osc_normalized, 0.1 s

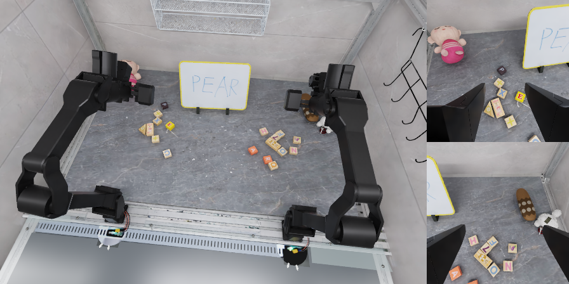R 352 -312 273, 75 -2 -66, -3 -100 0, 86. L 348 268 259, 74 -7 -67, -11 -99 -1, 45. Camera -184 -38 819, 53 3 -84, 9 -100 2

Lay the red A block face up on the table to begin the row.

[0.000, 0.000, 0.000, 0.000, 0.000, 0.000, -1.00, -0.020, -0.153, -0.073, 0.010, 0.041, -0.084, -0.01]
